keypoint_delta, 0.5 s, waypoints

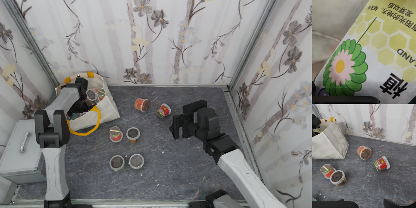R 107 674 414, -48 47 74, 87 16 47, 74. L -433 852 587, -52 83 18, 72 32 61, 57. Camera 895, 1 78 62, 100 -2 0

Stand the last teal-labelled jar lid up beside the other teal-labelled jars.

R428506519464416474411526445 L526423494478476510536510560
